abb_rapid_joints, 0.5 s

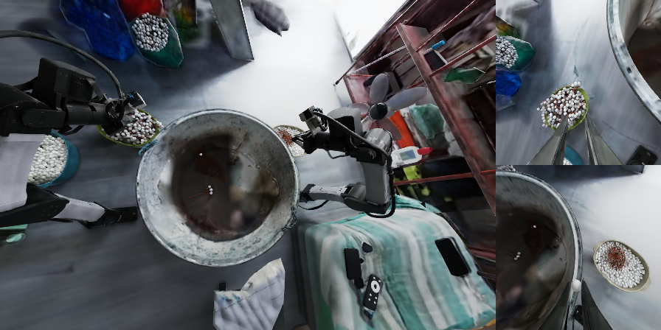R joints 40 80 113 -86 0 11, 222 -308 367, 46 38 -80, 52 -85 -11, 12. L joints -34 100 128 -85 -1 33, 322 281 344, 47 -28 -83, -84 -44 -33, 22. Camera 0 0 850, 24 -21 -95, -10 -98 19
T_ROB_R: MoveAbsJ [39.7,79.7,112.7,-86.4,0.2,10.7], vmax, fine, tool0;
T_ROB_R: g_MoveTo 12.2;
T_ROB_L: MoveAbsJ [-34.2,100.1,128.5,-85.3,-1.1,33.4], vmax, fine, tool0;
T_ROB_L: g_MoveTo 21.9;

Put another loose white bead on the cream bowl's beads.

T_ROB_R: MoveAbsJ [23.0,76.1,101.6,-84.8,-3.0,10.9], vmax, fine, tool0;
T_ROB_R: g_MoveTo 6.3;
T_ROB_L: MoveAbsJ [-46.5,98.9,133.7,-86.0,-1.3,23.4], vmax, fine, tool0;
T_ROB_L: g_MoveTo 22.5;
